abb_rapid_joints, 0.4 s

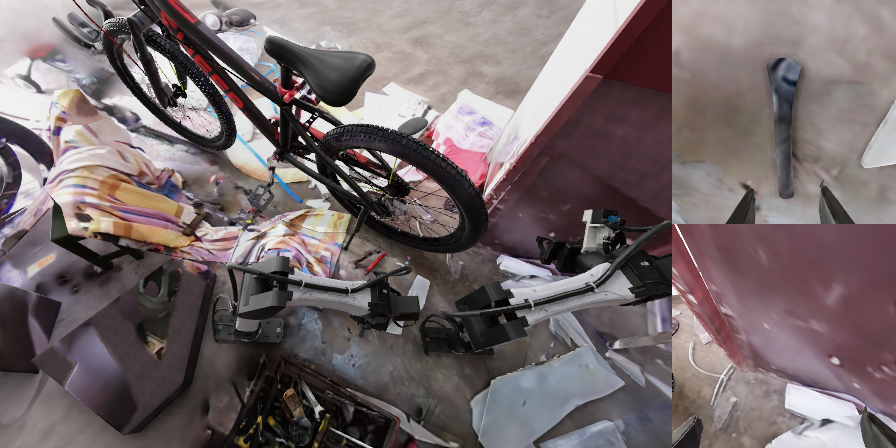R joints -74 66 78 -78 -52 -60, 185 -478 309, 83 -4 -56, -4 -100 1, 92. L joints -86 109 80 -60 -7 -69, 45 -42 63, 14 -1 -99, -29 -96 -3, 37. Camera -156 38 916, 51 3 -86, 6 -100 0
T_ROB_R: MoveAbsJ [-74.5,66.1,78.3,-77.8,-52.0,-60.2], vmax, fine, tool0;
T_ROB_R: g_MoveTo 91.6;
T_ROB_L: MoveAbsJ [-86.2,109.0,80.4,-60.4,-7.2,-69.1], vmax, fine, tool0;
T_ROB_L: g_MoveTo 36.6;

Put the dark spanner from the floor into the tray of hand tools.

T_ROB_R: g_MoveTo 91.8;
T_ROB_L: MoveAbsJ [-85.6,108.8,79.0,-58.6,-8.7,-69.5], vmax, fine, tool0;
T_ROB_L: g_MoveTo 37.8;
